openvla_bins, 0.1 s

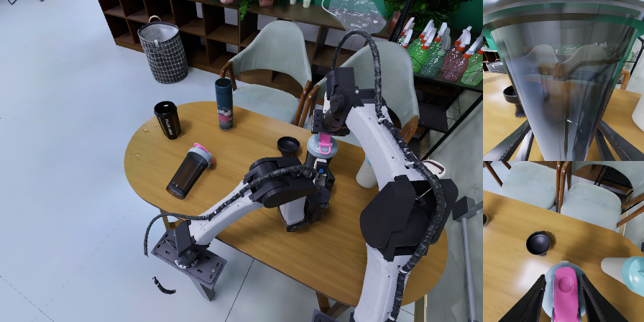R 258 -101 730, 11 8 99, 99 10 -12, 51. L 261 24 821, 25 -76 60, 97 17 -18, 76. Camera 714, 0 -63 -78

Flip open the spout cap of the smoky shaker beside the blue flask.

128 128 128 128 128 128 139 128 128 128 128 128 128 136
